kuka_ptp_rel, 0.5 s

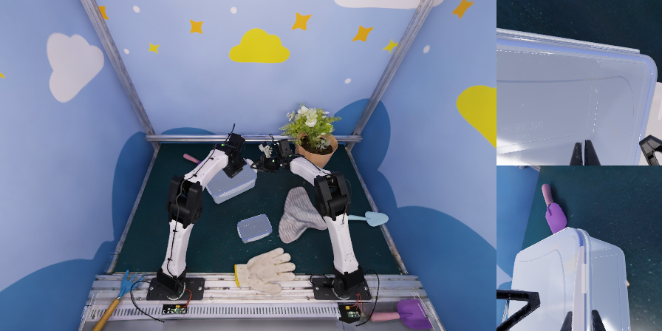R joints 20 136 108 -18 -45 27, 512 13 94, 22 82 -52, 31 -57 -76, 9. L joints -24 127 114 -53 1 -60, 478 89 103, 35 -17 -92, 54 -77 35, 0. Camera -124 52 876, 64 -1 -77, 0 -100 1

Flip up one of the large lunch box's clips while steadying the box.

R: PTP_REL {A1 0.04, A2 -0.10, A3 -0.25, A4 0.20, A5 0.01, A6 0.03}
R: GRIP(0.0)
L: PTP_REL {A1 -0.19, A2 -0.11, A3 0.04, A4 0.51, A5 0.09, A6 -0.20}
